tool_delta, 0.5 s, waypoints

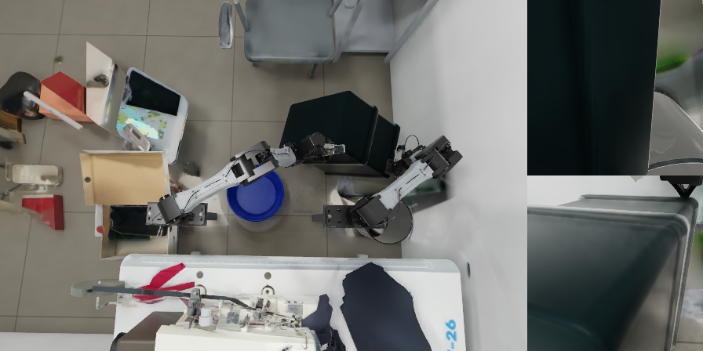R 291 1144 304, 81 55 22, 7 27 -96, 41. L 624 1344 238, 4 100 -2, 96 -4 -28, 0. Camera 1705, 0 99 16, 100 0 0

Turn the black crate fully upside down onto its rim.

R495492514507497501499 L495495511506499498500
